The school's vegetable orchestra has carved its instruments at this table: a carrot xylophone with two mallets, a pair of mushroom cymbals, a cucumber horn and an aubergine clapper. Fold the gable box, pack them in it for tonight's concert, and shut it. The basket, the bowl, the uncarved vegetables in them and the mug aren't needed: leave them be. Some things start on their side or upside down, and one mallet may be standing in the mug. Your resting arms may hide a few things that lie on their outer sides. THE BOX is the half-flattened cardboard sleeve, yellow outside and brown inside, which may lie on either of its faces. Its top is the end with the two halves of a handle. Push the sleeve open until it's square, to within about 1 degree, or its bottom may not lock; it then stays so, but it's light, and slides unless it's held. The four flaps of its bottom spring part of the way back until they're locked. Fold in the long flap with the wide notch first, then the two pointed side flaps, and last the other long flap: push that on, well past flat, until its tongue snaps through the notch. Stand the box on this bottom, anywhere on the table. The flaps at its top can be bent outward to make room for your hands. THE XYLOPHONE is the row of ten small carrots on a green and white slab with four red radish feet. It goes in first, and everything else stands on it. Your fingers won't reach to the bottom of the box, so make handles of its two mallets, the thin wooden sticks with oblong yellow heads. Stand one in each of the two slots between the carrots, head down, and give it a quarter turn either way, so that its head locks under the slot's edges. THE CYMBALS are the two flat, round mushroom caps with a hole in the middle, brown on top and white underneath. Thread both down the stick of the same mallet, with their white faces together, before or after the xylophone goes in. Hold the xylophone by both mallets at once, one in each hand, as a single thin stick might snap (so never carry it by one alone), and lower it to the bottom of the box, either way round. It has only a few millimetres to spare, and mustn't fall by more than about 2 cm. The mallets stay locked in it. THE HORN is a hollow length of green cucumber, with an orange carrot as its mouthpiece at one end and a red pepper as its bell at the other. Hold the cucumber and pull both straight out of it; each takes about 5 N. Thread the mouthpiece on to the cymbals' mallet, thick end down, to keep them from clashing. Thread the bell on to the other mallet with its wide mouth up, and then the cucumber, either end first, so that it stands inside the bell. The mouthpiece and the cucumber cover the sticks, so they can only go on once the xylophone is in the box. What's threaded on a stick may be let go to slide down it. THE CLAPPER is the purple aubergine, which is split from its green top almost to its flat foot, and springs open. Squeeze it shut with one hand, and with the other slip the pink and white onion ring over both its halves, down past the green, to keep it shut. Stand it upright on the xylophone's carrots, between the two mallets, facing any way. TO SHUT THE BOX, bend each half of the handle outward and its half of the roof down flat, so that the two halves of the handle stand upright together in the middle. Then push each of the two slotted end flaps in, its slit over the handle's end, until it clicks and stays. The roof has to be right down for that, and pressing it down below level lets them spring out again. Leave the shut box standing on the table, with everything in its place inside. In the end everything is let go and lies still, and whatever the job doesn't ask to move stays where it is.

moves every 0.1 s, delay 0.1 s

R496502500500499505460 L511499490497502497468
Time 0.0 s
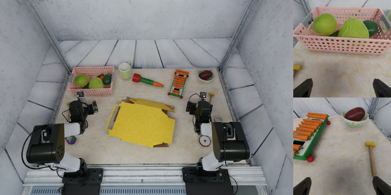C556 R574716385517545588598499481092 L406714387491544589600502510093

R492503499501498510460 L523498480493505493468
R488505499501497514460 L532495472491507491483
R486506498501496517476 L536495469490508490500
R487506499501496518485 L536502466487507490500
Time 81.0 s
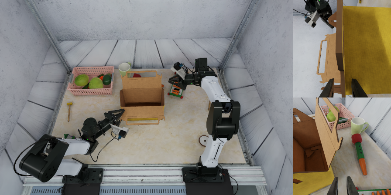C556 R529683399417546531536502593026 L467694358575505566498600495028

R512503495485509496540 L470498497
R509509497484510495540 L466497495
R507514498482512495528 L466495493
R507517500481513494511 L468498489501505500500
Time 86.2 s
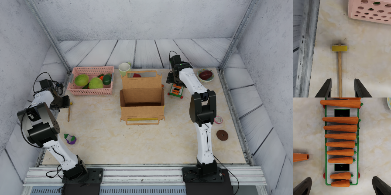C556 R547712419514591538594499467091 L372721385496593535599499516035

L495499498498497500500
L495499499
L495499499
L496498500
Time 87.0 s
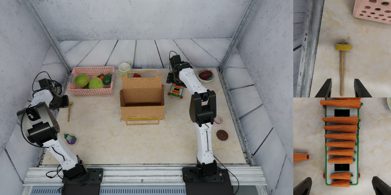C556 R547712419514591538594499467091 L371721384495594533598499519035

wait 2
R502513508 L499513503502501500500
R504526515 L498526505503502500500
R504526515 L499526504503502500500
R503527516 L501530504502503500500
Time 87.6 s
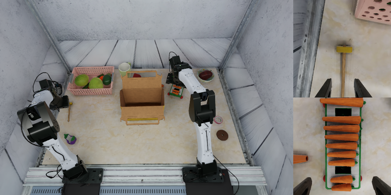C556 R546716420514592537594499467091 L370724385494594534598499519035

R505520518 L501527507504504500500
R507516520504500500500 L501526510504504500500
R508515520504500500500 L502526509503503500500
R507515520504500500500 L502518506503503500500
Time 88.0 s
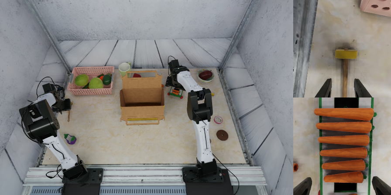C556 R547725422514593535594498467091 L369732386494594534598499519035

R507514520504500500500 L504510504503503500500
R505507517504500501500 L504504502502503500465
R504500513503500501500 L505503502502503499465
R503494510503500501500 L505503500501503499486
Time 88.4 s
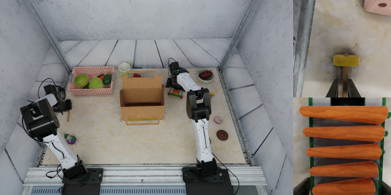C556 R548732425514593535594498467091 L369735387494593535598499518011

R503492510503500500500 L505503500501503499495
R503494508 L505503500501502499495
R503495507 L505503499501502499495
R503496505502500500460 L504491496
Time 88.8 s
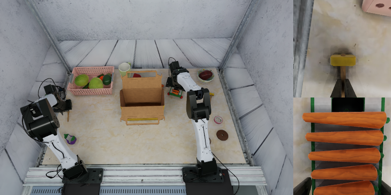C556 R548731427514592537594499467091 L369735387494593536599499517006

R503498503501500500460 L504480492
R501498503501500500460 L504479492
R501490502501500500460 L502467489
R501481502501500499460 L500456488
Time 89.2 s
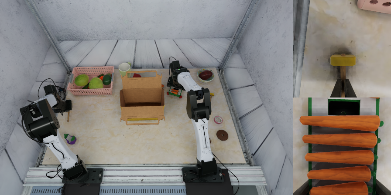C556 R548731427513592537594499467080 L370734386496593536599498515006

R501478501 L499461490
R501476502 L498469495
R501478502 L498479499
R501478502 L498484500
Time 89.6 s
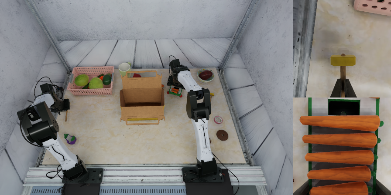C556 R548728427514592536595499467080 L371728383497593535599498515006

R501478503 L497483502
R501478504503501500490 L497483502
R501481504503501500490 L497484503
R501486503503501500490 L497487502
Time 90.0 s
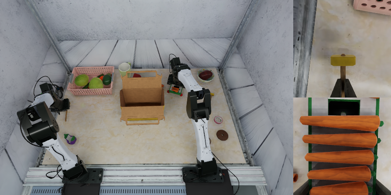C556 R548725427514592536595499468080 L370726383497594535599498515006

R501490502 L498492501
R501491502 L499498500
R501491502
R501491502
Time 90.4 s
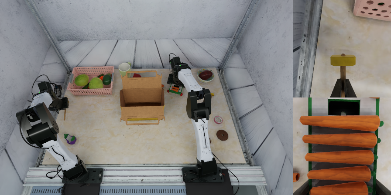C556 R548724427514592536595499468080 L370723383496593537599498516006

R501491502
R501491502
R501492502
R501492502
R501492502
R501492502
R501492502
R501492501
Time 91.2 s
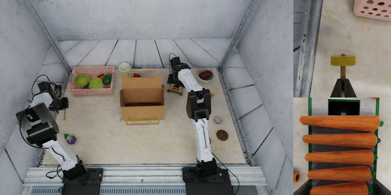C556 R548724427514592536595499468080 L370724383496593537599498516006

R510492489502495500490 L511499494500497496495
R518493477502490500490 L521497488500495491495
R525493469501486500490 L530496481500493487495
R517490485504487502490 L528496483500495489495
R513492489505484502490 L530497483499494487495
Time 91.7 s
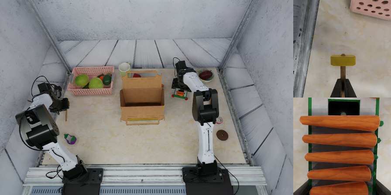C556 R555724418514593534596496471080 L373722381499593537598494519006

R510498485504481503490 L533499482498494486495
R512503474502479503490 L539500478498493483495
R507501482501482503490 L533500481498495486495
R510498485503482503490 L533499482497494486495
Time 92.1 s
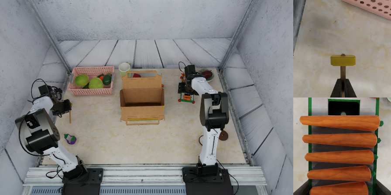C556 R563722408508593537599497485080 L381720376508592538595481526006

R510497484504481503490 L534498482496494485495
R512500473502479503490 L540499477495493483495
R508500480501482503490 L533500480495495486495
R504500480502480503490 L534500479494494486495
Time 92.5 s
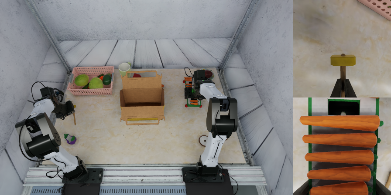C556 R571721399504592538600497497080 L388718371516591538590471532006

R500501477502478503490 L537500478493493484495
R499504469501477504490 L541500474492493483495
R493502465500476504490 L542498473491492482495
R486501465501476504490 L542498473491492482495
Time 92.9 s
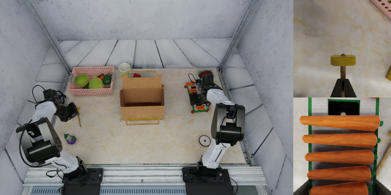C556 R575721390499592539599497510080 L396717367523590536584463538006

R479502464501475505490 L541498473490492482495
R474503463501475505490 L541499472489492482495
R471503463500476506490 L540499473488492483495
R470504462500477506490 L539499472487492483495
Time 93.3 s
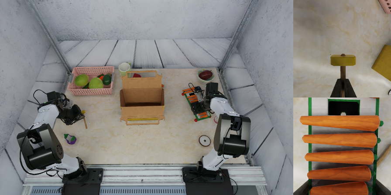C556 R574720377493592539596496528080 L406714361533588534575453547006

R474504473499481506490 L531500477489494486495
R472505470498481506490 L530500477488494487495
R470506466497481507490 L532500476487494487495
R467507457496479507490 L537500473486494485495
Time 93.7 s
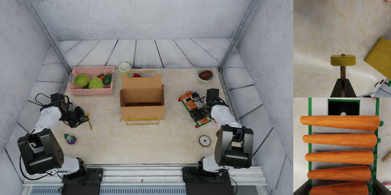C556 R570719366488591539590494543080 L415712356542586529565449556006

R470506465496482507490 L530500476488495488495
R469506465496481507490 L529500476487494488495
R468507462495480507490 L530499475486494488495
R465507454494478508490 L534499472484493486495
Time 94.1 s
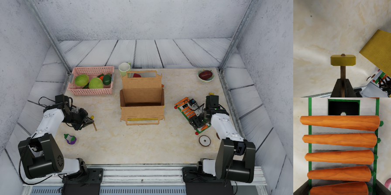C556 R566719357484591538585492553080 L422711352548584526558447562006

R469506462494481508490 L528500476486494488495
R469506461494481508490 L528500476485494489495
R468507458493480508490 L529500475484494489495
R465508450493478508490 L533499472483494488495
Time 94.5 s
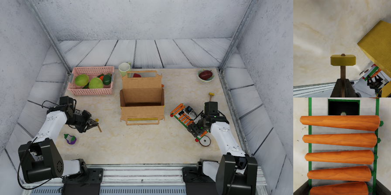C556 R560719346479591536575491565080 L430709347555581521549448570006

R469506458492482508490 L526500476485495490495
R466506460492481508490 L527500476483494490495
R462507460491480508490 L529499474482494489495
R458508456491479508490 L532499471480494489495
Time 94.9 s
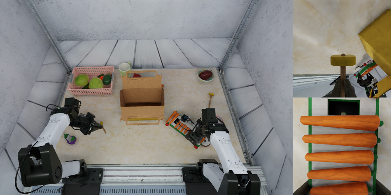C556 R555719336475591533564490576080 L438708342561578515542452577006

R453507460490479507490 L533498470479493489495
R450507466489480507490 L533498471478493489495
R450507471489482506490 L532498471478493490495
R452508477490485504490 L522499479483494492495
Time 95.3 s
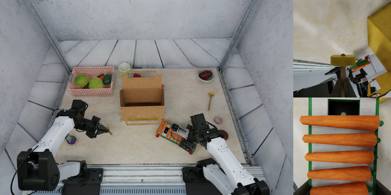C556 R542719327466591525544492589080 L447706335567574507535460585006

R452508483491486503490 L512501487488495495495
R451508488492487503490 L506503492491496497495
R462504493493492503490 L504504492493498498495
R459499497495491504490 L503505492494499498495
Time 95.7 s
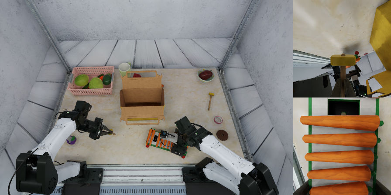C556 R529723321464592514528496596080 L451705333570571504530465589007

R454496498497489504490 L502505492494500498495
R445498495496485504490 L502504493495500499495
R456499495496488504490 L502502495496500499495
R457501495496489503490 L501503495497500500495
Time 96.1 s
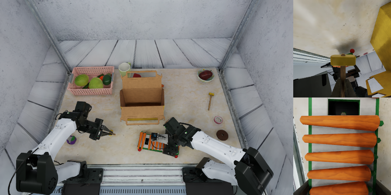C556 R518723320462592510516496599080 L451706332571570503529467590007

R455503493496488503490 L500502496
R452505491495487502490 L500502497
R456511493495490503490
R461517495495494503490
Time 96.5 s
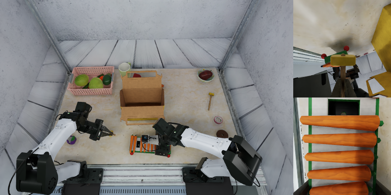C556 R507724320461592506505496600080 L452706331571570502528469591007

R470520495495496502490
R477520494495497502490
R483512495496498502490
R487508495496498502490
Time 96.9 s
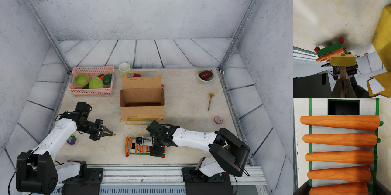C556 R501729320461592504503497600080 L452706331571570502529469591007

R491507492495497501514
R493509491494497500513
R494509490493497500512
R497511487492497498500
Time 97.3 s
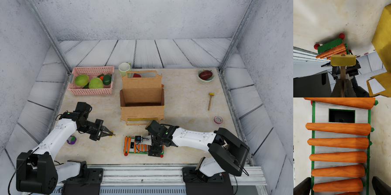C556 R498728322457590507504494600091 L452706331571570501529469591006

R500511487492497497500
R501507489494498498500
R507489493496499498500
R513474495498499499500
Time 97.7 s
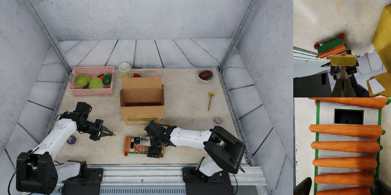C556 R497730320458591502502498600091 L452706331571570501529469591006

R516464496
R506459496504500501460
R497461497507502500460
R494470498508503499463
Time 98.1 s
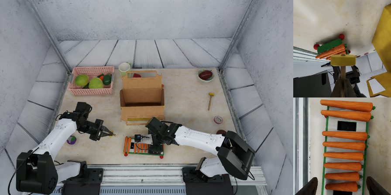C556 R498720319455589502501498600073 L452706331571570501529469591006

R488473500510505500483
R484472504512508502491
R478469506514509504500
R475466508515511507500
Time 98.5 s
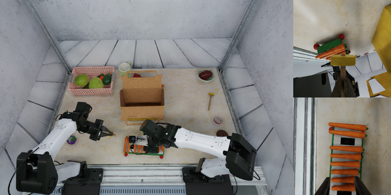C556 R491710316453588510501489599037 L452706331571570501529469591006

R473464510515512509500
R472465512514512510500
R470463513514512512500
R469465513513513513500
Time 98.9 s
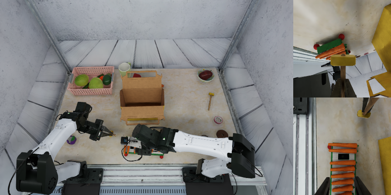C556 R481700314447582521507479598037 L452706331571570501529469591006

R472468513511512513500
R479475513509511510500
R482477514508510510500
R484479512507509509500
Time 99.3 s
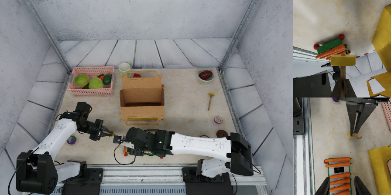C556 R473692315441574531516473595037 L452706331571570501529469591006

R485480511507508509500
R486480510506507509500
R488482510506507508500
R489483510505506507500
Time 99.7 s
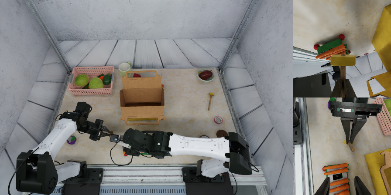C556 R469689315438570535521471593037 L452706331571571501529469591006

R489484509505506507500
R490485509505506507500
R490485509505506507500
R492486509505505506500
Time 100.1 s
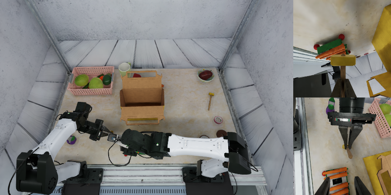C556 R467687315436567538524471593037 L452706331571571501529469591006

R494487509504505505500
R496488509504505504500
R496490508504504504500
R497492508504504503500
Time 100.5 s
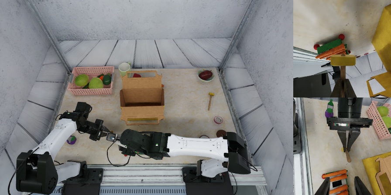C556 R466685315435565539525470592037 L452706331571571501529469591006

R498493508503504503500
R498493508503504503500
R498494507503503503500
R498495505502503502500
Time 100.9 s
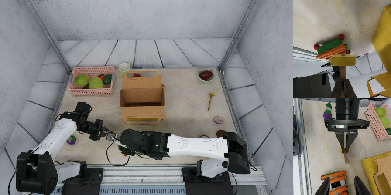C556 R465684316434563541527469591037 L452706331571571501529469591006

R499497503
hold
hold
hold
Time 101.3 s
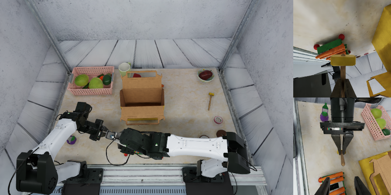C556 R465683318435562544530468590037 L452706331571571501529469591006

hold
R493505504500497503500
R487510507501495505500
R486513508501494505500
R488519508500494503500
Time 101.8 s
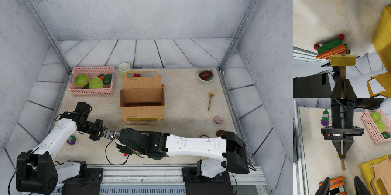C556 R462683318431559543530469590037 L452706331571571501529469591006

R490517507500495501500
R491514506500496501500
R494513504500496500500
R496513504500497499500
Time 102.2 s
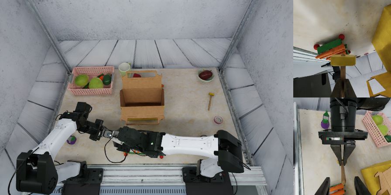C556 R458686321428556541529470591037 L452706331571571501529469591006

R497513504
R497515504
R497515505
R497512505
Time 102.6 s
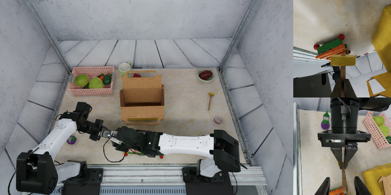C556 R456687321428556541528470591037 L452706331571571501529469591006

R499508504
R501506503
R501504502500498500463
R502504502500498499463
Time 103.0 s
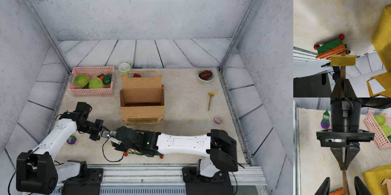C556 R455689322428556541528470591026 L452706331571571501529469591006

R502505502500498499485
R501505499500498499494 L501498502
R501505499500498499494 L501498501
R501505499500498499494 L501498501
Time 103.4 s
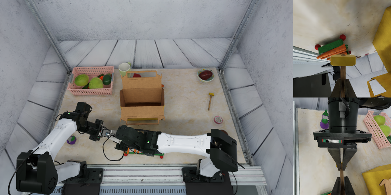C556 R455689323428556541528470591006 L451707331570571501529470591006

R501504499 L501498501
R502504498 L501498501
R502504498 L502498500
R502504498 L502498500
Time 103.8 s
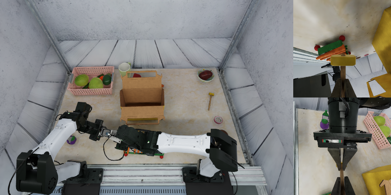C556 R455689323427556541528470591006 L451707331570572502529470591006

R502503498 L502497500
R502503497 L502498500
R502503497 L502498500
R502503498 L502498500
R502503499 L502498500
R502503499 L502498500
R502503498 L502498500
R502503499 L502498500
R502503499 L502498500
R502503500 L502498500
R502503499 L501498500500501499525
R502503500 L501498500500500499525
